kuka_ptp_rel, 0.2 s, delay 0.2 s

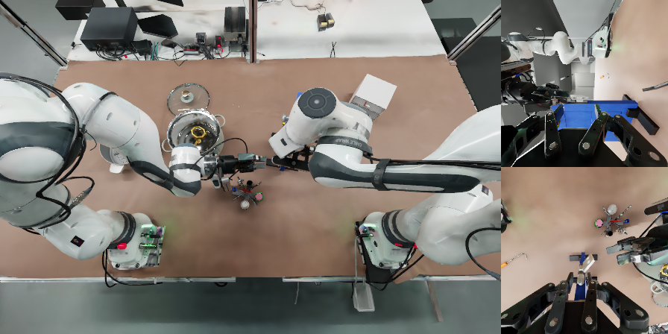R joints 48 -13 13 -137 -8 128 -100, 250 -118 265, 13 -3 -99, 21 98 0, 30. L joints -33 18 -20 -148 -144 106 -94, 239 -26 205, 7 -100 -1, -1 1 -100, 68. Camera -51 22 935, 35 1 -94, 0 -100 -1

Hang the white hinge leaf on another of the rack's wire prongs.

R: GRIP(29.8)
L: PTP_REL {A1 -0.56, A2 1.54, A3 -0.78, A4 2.57, A5 -1.07, A6 1.06, A7 0.84}
L: GRIP(68.2)
